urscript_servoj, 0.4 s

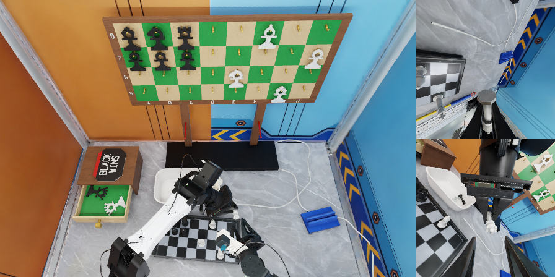R joints 49 66 27 25 36 -38, 298 -106 201, 96 21 -21, 30 -63 72, 46. L joints -38 126 123 -57 33 -62, 363 -92 187, -2 -67 -74, 29 -71 64, 14. Camera 4 -18 1129, 57 1 -82, 1 -100 -1
servoj([0.8471, 1.1590, 0.4729, 0.4318, 0.6265, -0.6570]) # right
rq_move(131) # right
servoj([-0.6617, 2.1994, 2.1414, -0.9956, 0.5751, -1.0905]) # left
rq_move(217) # left

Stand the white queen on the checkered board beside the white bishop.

servoj([0.7889, 1.2522, 0.5046, 0.5472, 0.5335, -0.6775]) # right
rq_move(134) # right
rq_move(234) # left
